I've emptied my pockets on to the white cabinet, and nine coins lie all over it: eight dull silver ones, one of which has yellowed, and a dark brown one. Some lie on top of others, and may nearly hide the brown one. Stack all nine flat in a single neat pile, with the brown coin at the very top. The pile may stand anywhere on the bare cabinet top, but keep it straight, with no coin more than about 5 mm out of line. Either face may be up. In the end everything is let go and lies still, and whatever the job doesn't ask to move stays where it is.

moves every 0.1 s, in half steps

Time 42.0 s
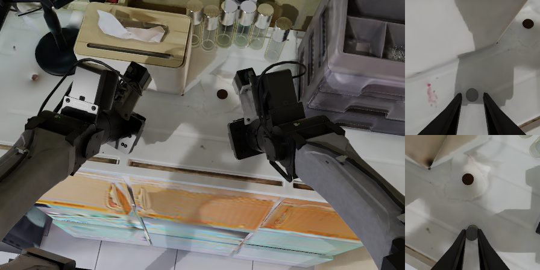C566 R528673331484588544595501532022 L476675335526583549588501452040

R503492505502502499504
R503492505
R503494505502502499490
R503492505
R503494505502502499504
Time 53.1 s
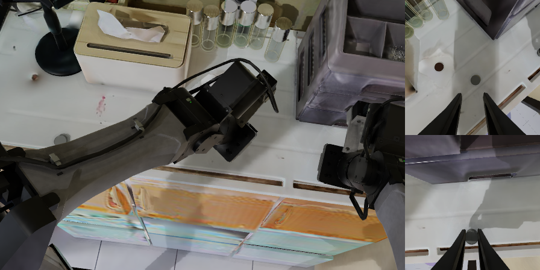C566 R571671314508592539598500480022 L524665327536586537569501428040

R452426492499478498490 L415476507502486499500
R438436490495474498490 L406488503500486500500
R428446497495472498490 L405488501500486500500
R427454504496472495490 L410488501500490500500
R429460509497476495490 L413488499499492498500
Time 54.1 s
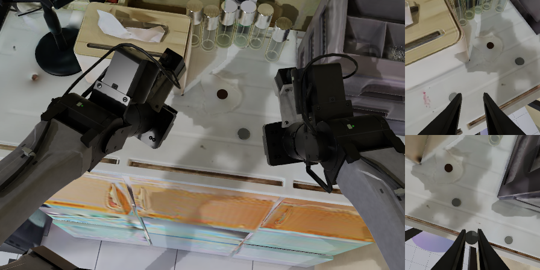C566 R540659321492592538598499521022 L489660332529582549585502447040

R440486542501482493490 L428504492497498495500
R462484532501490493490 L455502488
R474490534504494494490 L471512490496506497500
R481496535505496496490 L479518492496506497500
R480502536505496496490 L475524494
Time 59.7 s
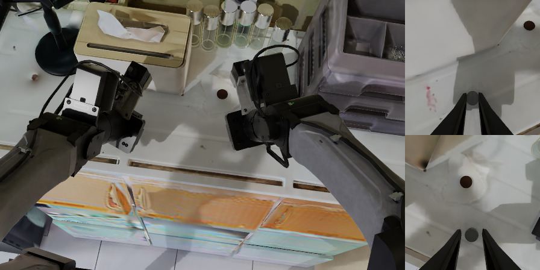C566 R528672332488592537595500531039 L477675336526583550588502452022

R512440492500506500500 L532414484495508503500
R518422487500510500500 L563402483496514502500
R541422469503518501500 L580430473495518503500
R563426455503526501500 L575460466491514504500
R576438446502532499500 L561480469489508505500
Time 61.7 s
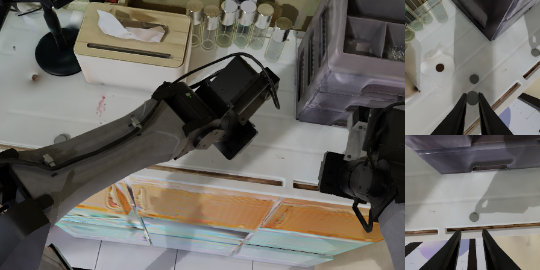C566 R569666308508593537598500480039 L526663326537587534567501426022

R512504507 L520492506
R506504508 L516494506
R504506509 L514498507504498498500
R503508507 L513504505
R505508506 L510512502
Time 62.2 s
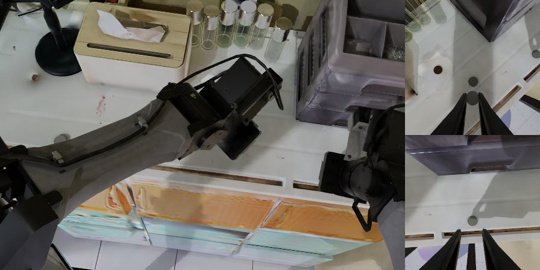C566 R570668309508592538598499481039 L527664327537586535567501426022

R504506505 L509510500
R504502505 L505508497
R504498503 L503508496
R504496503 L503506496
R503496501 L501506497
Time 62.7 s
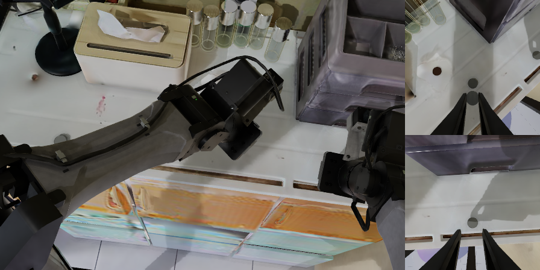C566 R570669310508592538598499481039 L528665327538586536567501426022

R503496501 L501506497
R502496499 L501506497
R503496501 L501506497
R503496501 L501506497
R503496501 L501506497
R502496499 L501506497
R503496501 L501504497
R503496501
R502496499
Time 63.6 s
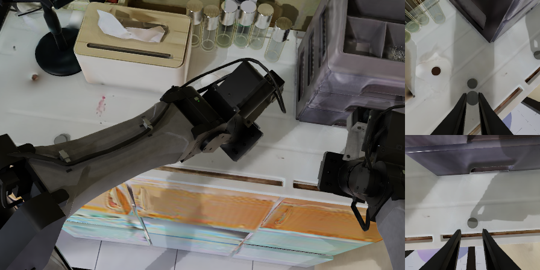C566 R570669310508592538598499481039 L528666327537586536567502426022

R502496499
R503504501 L505510506
R504508503 L511518510503500496500
R504512505 L516522515504500494500
R504512505 L514518515505500493500
R503508505 L517508516507500492500
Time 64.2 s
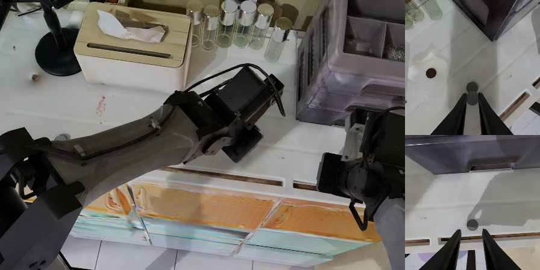C566 R570672310508592538598499481039 L529670328537585536568502426022

R503506505 L515504517507500492500
R503508507 L511506515505500493500
R503512507 L510510511
R503514505 L506512508
R503508505 L503506507
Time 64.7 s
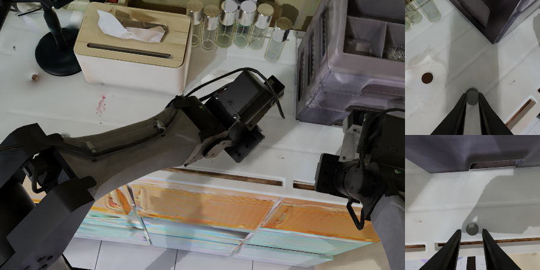C566 R570674311508592538598500481039 L531673330539584538568502426022

R504502503 L503500505
R504498503 L503496505
L503496505
L502496504
L500496504
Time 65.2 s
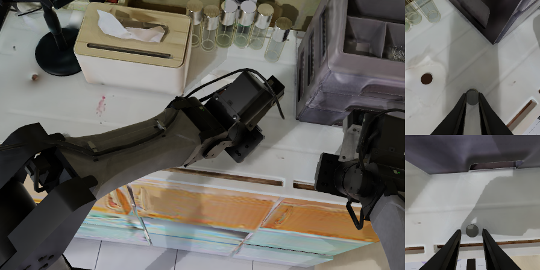C566 R570675311508592539598499481039 L531673330540583538568502426022

L500498504
L500498504
L500496504
L500498504
L500498504
L500498504
L500498504
L500498504
R501502502 L500498504
R499508503 L502498504
R499510503
R499510503
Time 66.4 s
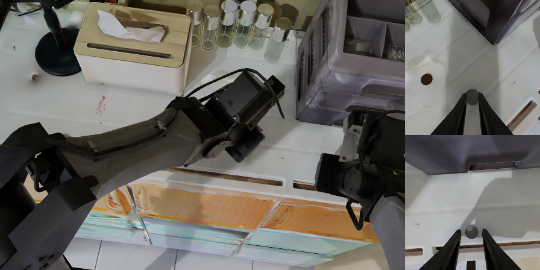C566 R571675312508591540598500481039 L531673330540583538568502426022

R500510500498502501476 L502498504500500500519
R499510498496502502476 L502498504500500500519
R500510496496502500487 L501498502500500500512
R500510496496502500493 L501496502
R500510496496502500493 L502494504
R500510496496502500493 L502494504
R498480492496500500490 L501480502
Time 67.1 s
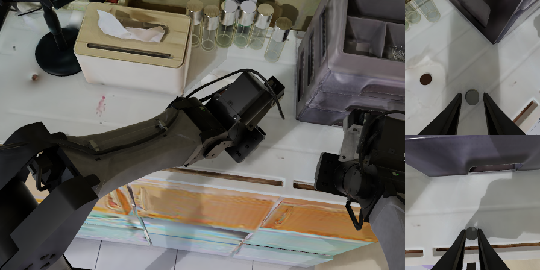C566 R570675312508591541598500481022 L531673330540584538568502426040

R495450489496498500490 L500464500
R494436487496496500490 L498458501
R472420493497488499504 L488444499500498500500
R449420495497478499500 L477434498500496500500
R439432494496476500490 L471430496499494498500
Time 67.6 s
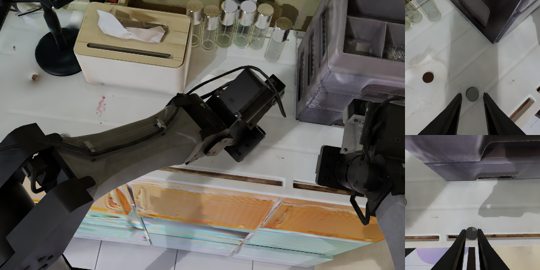C566 R566666312505592540599500487022 L530671329538585537568502426040

R433446499495474498490 L446428495497488499500
R431454504496476497490 L426432493497484499500
R426458511498476496504 L410440488495482503500
R453468509498486496500 L428458483495486503500
R457474516497488495490 L420480476490486507500
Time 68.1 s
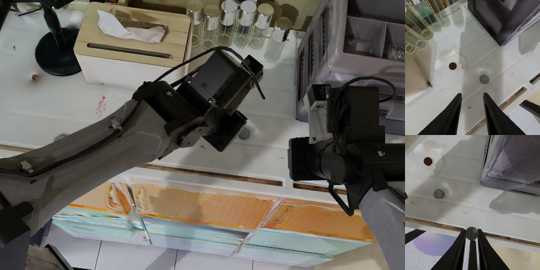C566 R552660314497592540600500507022 L520661330537584541574501433040

R451476523497486495490 L411494472486486509500
R436472533499480494490 L393494471486482509500
R452474525500486496504 L419486474489486505500
R456478528500488496500 L424484472491488504500
R452480534502486495490 L419490470489488505500
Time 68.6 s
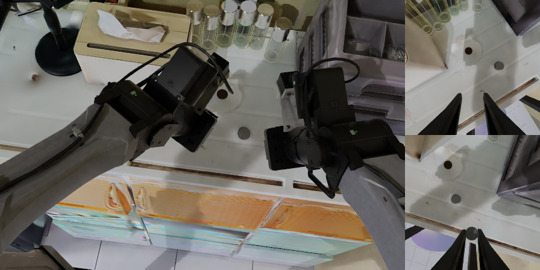C566 R541659319494592538598499520022 L505660329529586541581501441040

R435480544501480493490 L400494466487484506500
R453482536502486495490 L423492468489488505500
R466488536503490496504 L426492466489490505500
R473498537504494498500 L424498466489492505500
R465504548504492500490 L405500463487488506500
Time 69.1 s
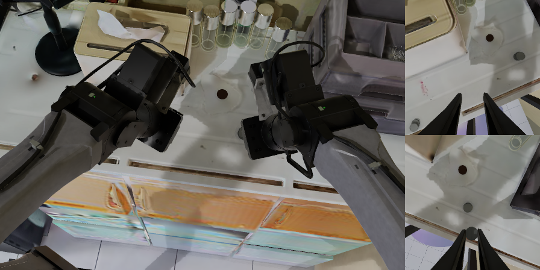C566 R534660323492594534596498528022 L492660328522588542587501450040

R469498541506492499490 L428496466488494503500
R478496533508494503490 L434496463487498502500
R486496527507496505504 L430500460485498501500
R489506523504498505500 L415502456485496501500
R490508516502498504490 L410500455485494501500
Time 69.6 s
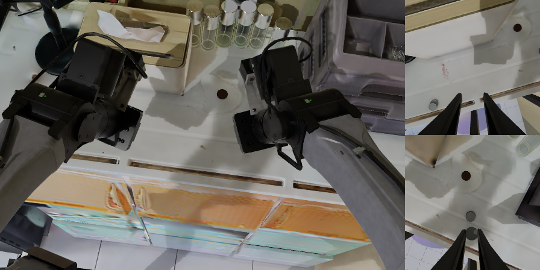C566 R530663327490593535595499530022 L473659327515590540593501463040

R491506509 L415502452486498498500
R492502506501498502504 L419504452484498499500
R493502503 L424508452486500498500
R495502503499498503490 L429510454486500498500
R494502501 L435512458488502497500
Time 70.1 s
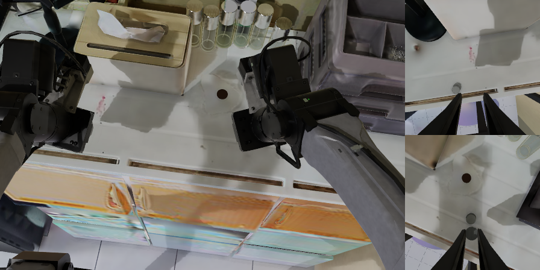C566 R530663328490593536595499530022 L453661324509593537597501474040

R496504500498498501504 L460506462491506495500
R496504502 L476512467491508495500
R496504502498498501490 L484518472491510495500
R496504502 L486522476493508495500
R496504502498498501504 L488522479493506495500
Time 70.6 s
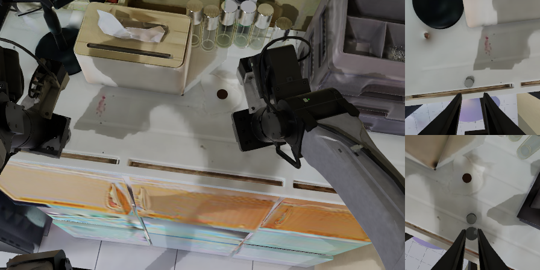C566 R530663328489593536595499530022 L444664322507594534597501476040

R496504502 L493518486495506494500
R496504502500498500490 L500508491499506494500
L505508496500506496500
R498500501500498500504 L509510496499506498500
L507512497
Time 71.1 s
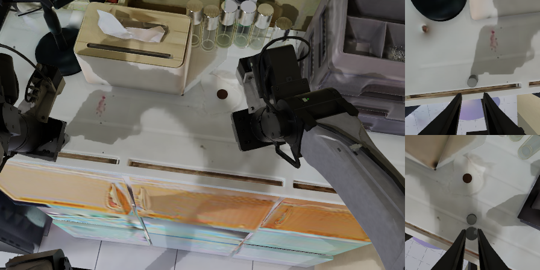C566 R530664328489593535595500531022 L442667321507594533597501477040

R497500499500498500490 L505516496498502501500
L503514496
R498500501500500500504 L502508495
L505502496
R498500501500500500490 L505500493
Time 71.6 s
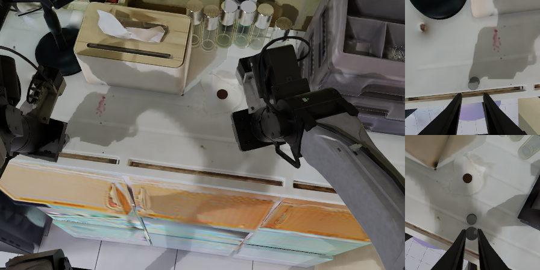C566 R530664328489593535595500531022 L442669322506594533597502477040

L505500491
R498500501500500500504 L506500490
R498500501 L506500490
R498500501500500500490 L506502490
L506500490
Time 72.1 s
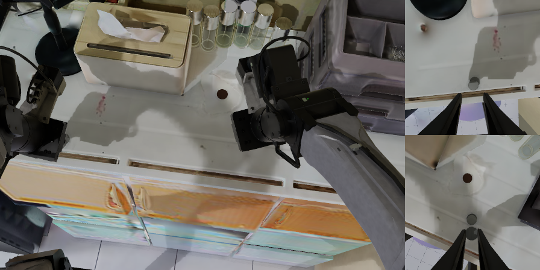C566 R530664328489593535595500531022 L442669322506594533597502477040

R500500500500500500504 L506500490
L506500490
R500498500500500500490 L506502490
L506500490
R500500500500500500504 L506502490
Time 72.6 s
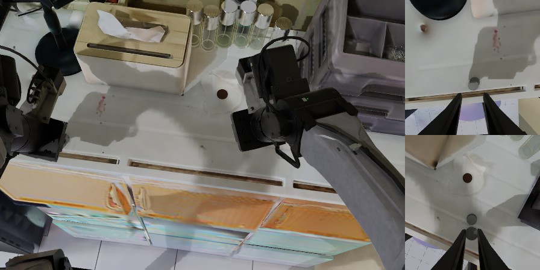C566 R530664328489593535595500531022 L442669322506594533597502477040

R498510505 L505512493
R496518511503500501490 L505520496
R495524513 L505524497
R494522512505500502504 L504520500
R494518512 L504516503
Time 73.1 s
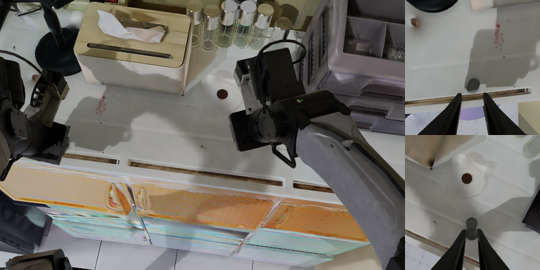C566 R529668330489593536595500531022 L442672322506595532597502477040

R496510511505500502490 L504510503
R498512510 L504512503
R496514506 L504512503
R497518504500500500504 L503516501
R498512501 L504510498
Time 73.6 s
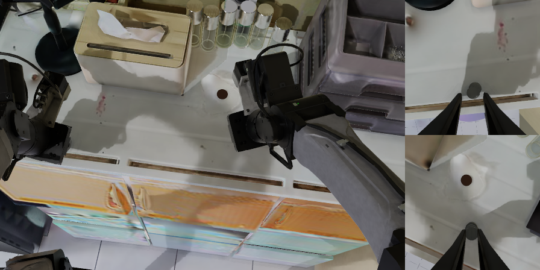C566 R529670331488592537595500531022 L442675323506594532597502476040

R501506502500500500490 L504506498
L504500498
R500502500500500500504 L505500496
L505500496
R499504498500500500490 L505500496
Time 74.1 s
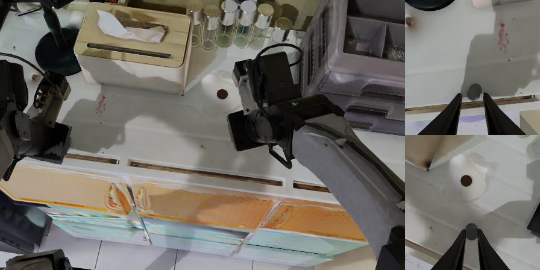C566 R528670331488592538595500531022 L442675323506594533597502476040

L505502496
R501504497500500500504 L504502494
R501504497 L504500494
R501502497500500500490 L504502494
L504500494
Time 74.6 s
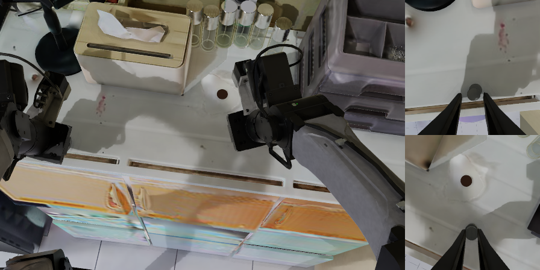C566 R528670331488592538595500531022 L442675323506594533597502476040

R501502497500500500504 L504500494
L504502494
R501504497500500500490 L505506491
R501504497 L506512490
R501504497500500500504 L508512489
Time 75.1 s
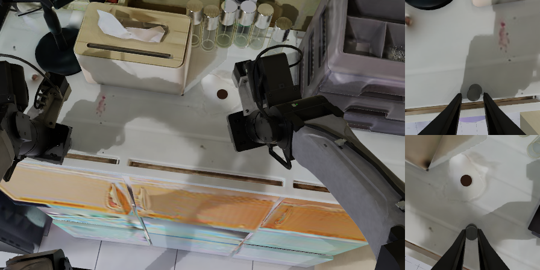C566 R528671331488592538595500531022 L442676323506594533597502476040

R501504497 L508512489
R501504497500500500518 L507512486496500500476
R501504497500500500518 L506512484495500498476
R499502498500500500512 L505512482495500498487
L505512482493500499494
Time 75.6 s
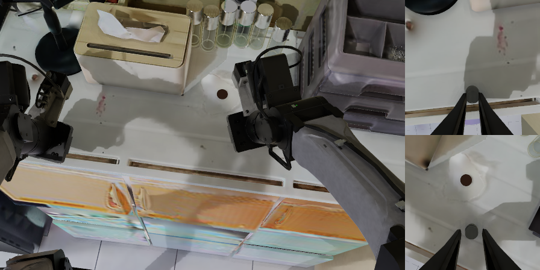C566 R528671331488592538595500531039 L442676324506594535597503476022

L505512482493500499494
L504512480493500499494
R501482497 L508476485493502499504
R501460497 L514440487493504499500
R506446495500504500500 L540426490493508499500
R512432492500506500500 L564422494497512499500
R515428489502508499500 L580438486495514498500
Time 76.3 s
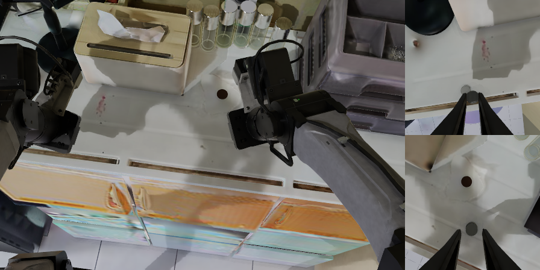C566 R529668331489592537595500530039 L449668326508594534595503469022

R533426471503514501500 L583454478492514497500
R550426461504520500500 L581460484493512499500
R565428451505524502500 L580464486494510501500
R552448460503520501500 L552472488494504501500
R555468452499518498500 L549480492494504501500
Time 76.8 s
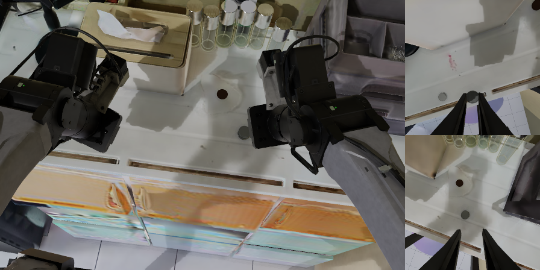C566 R535656327489590543598501522039 L466662325513594532590502457022

R559484443496520497500 L556482493494506501500
R572484432496524497500 L577480494495512503500
R556480446499518498500 L557478495496508502500
R555484449501518497500 L552478497498506501500
R558494446498520496500 L556480497496506502500
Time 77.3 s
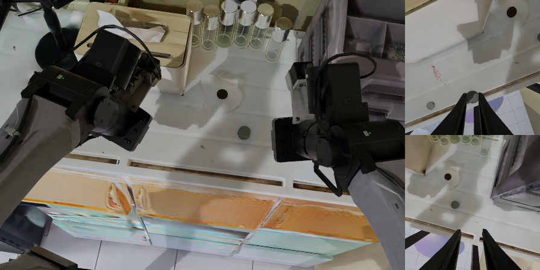C566 R545654320494589544599501511039 L479661325515594530586502450022

R569498436496522497500 L575480500496510502500
R551494449498516496500 L556482497496508502500
R544504457496512497500 L552482497498506501500
R539518461496510495500 L557480499498508501500
R547528460494512496500 L579478502499512503500
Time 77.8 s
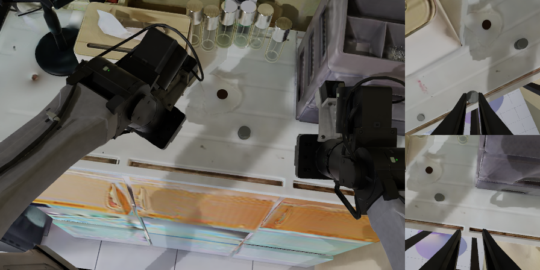C566 R555656313500590543600501499039 L494660326518594527581502442022

R534516468496506497500 L559480498498510501500
R519514484499502498500 L553482499499508503500
R506518495497498499500 L555482500499510503500
R504528498496498500500 L575480504499514503500
R504520503 L557484499496510502500
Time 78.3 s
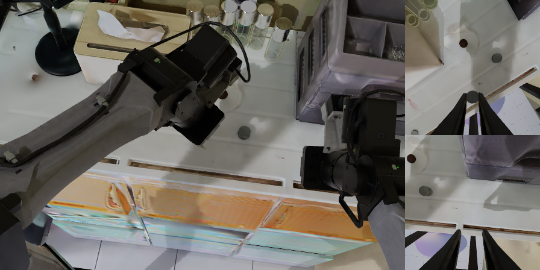C566 R558661310502592540600500497039 L508659327521594526576502435022

R504510503 L555488498497510504500
L558490497497510504500
R502496504 L572490497497514504500
L555492494497512504500
L539500497495506504500
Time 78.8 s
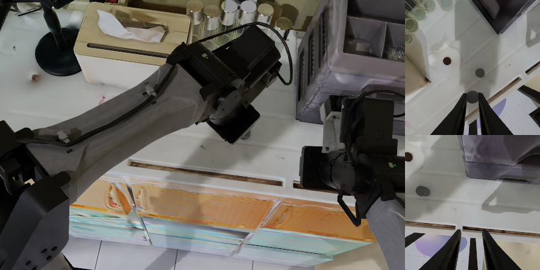C566 R558663311502592539600500497039 L523659328523594525569502428022

L528504498495504504500
L530506497495502504500
L526506494497502504500
L522500496
L514500498
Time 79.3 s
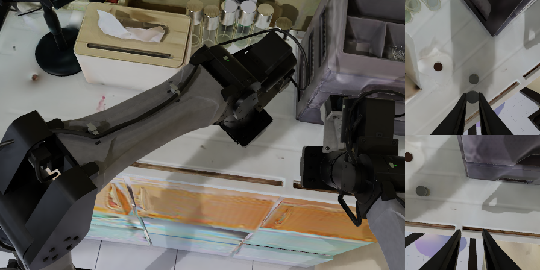C566 R558663311501592539600500497039 L528662328522595522567501426022

L510500502
L506504504501500502500
L506508504
L506512504
L505508502
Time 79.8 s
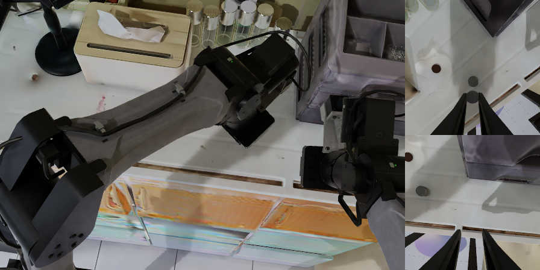C566 R558663311501592539600500497039 L529664328522595522567502426022

L503506501
L501506497
L498506496
L498506496
L498506496
L498506496
L498506496
L498506496
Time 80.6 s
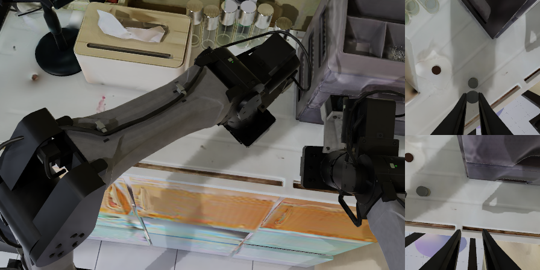C566 R559662311501592539600500497039 L529664329523595523567502426022

L498506496
L498504496
L496502497
hold
L496500497
L496500497
hold
hold
L496500497
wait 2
L501512502
L504520505
L507526505499500498500
